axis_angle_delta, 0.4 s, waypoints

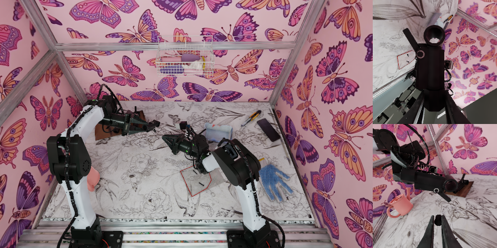R 403 50 134, 46 89 2, 80 -41 -43, 10. L 407 133 209, -2 -95 -33, 54 -29 79, 30. Camera -116 -51 884, 62 0 -78, 0 -100 -1

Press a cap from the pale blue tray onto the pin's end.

right position: 0.3 0.4 1.9; rotation: 0.55 -0.84 0.00 3.9; gripper: 0.0
left position: -0.8 -0.6 0.1; rotation: -0.60 0.77 -0.21 3.8; gripper: 0.0
